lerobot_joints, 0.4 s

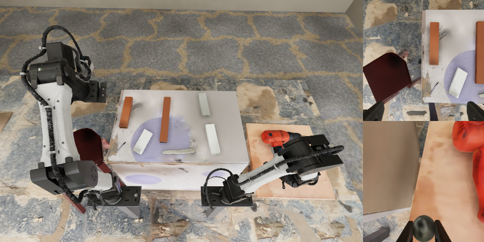R joints -78 119 45 -17 -41 -84, 166 -471 81, 65 15 -75, 14 -99 -8, 25. L joints 13 77 99 -84 6 12, 274 279 458, 47 1 -88, 0 -100 -1, 94. Camera -186 -30 1007, 55 -1 -84, 0 -100 2
{"right_j1.pos": -78.1, "right_j2.pos": 118.6, "right_j3.pos": 44.8, "right_j4.pos": -17.1, "right_j5.pos": -41.4, "right_j6.pos": -84.4, "right_grip.pos": 27, "left_j1.pos": 13.4, "left_j2.pos": 77.0, "left_j3.pos": 99.2, "left_j4.pos": -84.3, "left_j5.pos": 5.6, "left_j6.pos": 12.1, "left_grip.pos": 100}

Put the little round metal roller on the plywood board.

{"right_j1.pos": -82.5, "right_j2.pos": 126.7, "right_j3.pos": 50.0, "right_j4.pos": -13.9, "right_j5.pos": -44.7, "right_j6.pos": -90.5, "right_grip.pos": 0, "left_j1.pos": 13.4, "left_j2.pos": 77.0, "left_j3.pos": 99.2, "left_j4.pos": -84.3, "left_j5.pos": 5.6, "left_j6.pos": 12.1, "left_grip.pos": 100}
